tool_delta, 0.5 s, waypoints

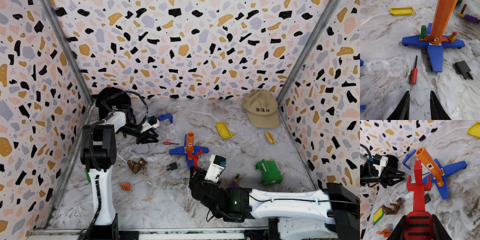R 80 696 347, -30 41 86, 81 58 1, 31. L -98 795 564, 83 56 2, 8 -9 -99, 26. Camera 867, 2 76 65, 100 -3 0

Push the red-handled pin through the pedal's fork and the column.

R500500500500500500487 L469486512498507513501
